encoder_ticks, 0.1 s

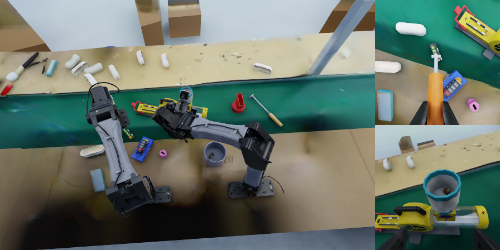R joints 60 99 78 -31 59 57, 330 53 206, 89 -16 -43, -24 -96 -13, 78. L joints 19 69 77 -73 1 1, 247 318 232, 39 13 -91, 32 -95 0, 17. Camera -193 49 982, 48 -1 -88, -6 -100 -2
2726,3174,2937,1690,2714,2695,78,2270,2829,2928,1214,2063,2057,17

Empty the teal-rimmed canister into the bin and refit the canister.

2743,3228,2952,1674,2814,2678,78,2281,2833,2939,1174,2065,2055,0
